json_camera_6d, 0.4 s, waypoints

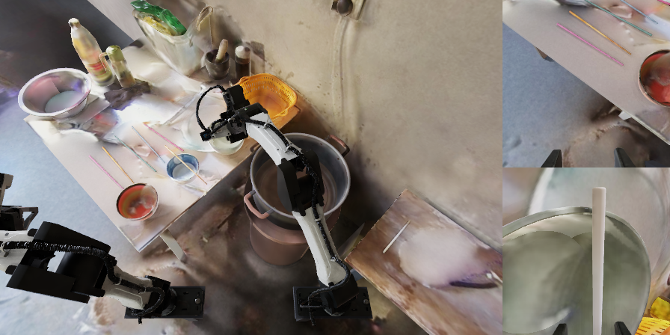R -86 -132 1004, -37 4 93, -36 -93 -10, 31. L -523 100 659, 4 -23 97, 100 9 -2, 34. Camera 877, 2 -52 -86
{"right": {"position": [-0.086, -0.132, 1.004], "rotation": [-0.858, 0.369, -0.356, -0.358, -0.928, -0.099], "gripper": 0.031}, "left": {"position": [-0.523, 0.100, 0.659], "rotation": [0.080, -0.970, -0.229, 0.996, 0.086, -0.016], "gripper": 0.034}}

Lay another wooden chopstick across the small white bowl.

{"right": {"position": [-0.086, -0.149, 0.977], "rotation": [-0.860, 0.365, -0.356, -0.335, -0.931, -0.147], "gripper": 0.032}, "left": {"position": [-0.523, 0.100, 0.659], "rotation": [0.079, -0.970, -0.229, 0.996, 0.085, -0.018], "gripper": 0.034}}
